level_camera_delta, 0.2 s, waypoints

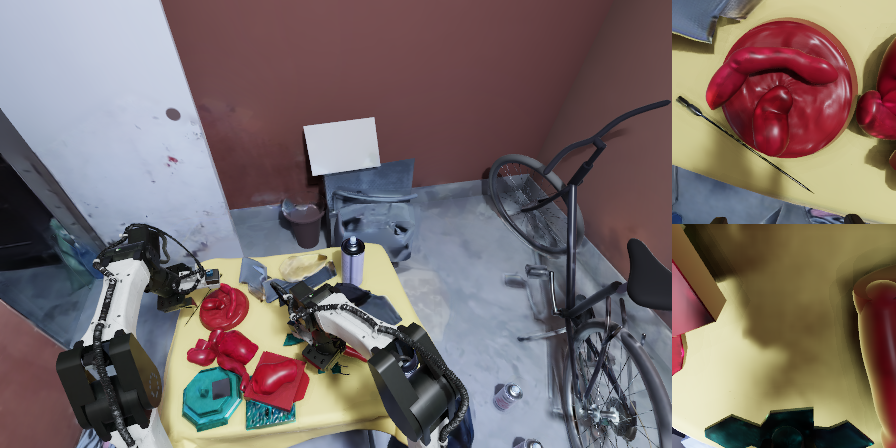R -29 823 333, 4 100 -5, 61 2 79, 11. L -377 739 468, 19 94 29, 21 25 -95, 51. Camera 889, -1 72 70, 100 2 0

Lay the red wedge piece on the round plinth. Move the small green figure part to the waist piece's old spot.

R455472529491518505493 L500500500500500500501
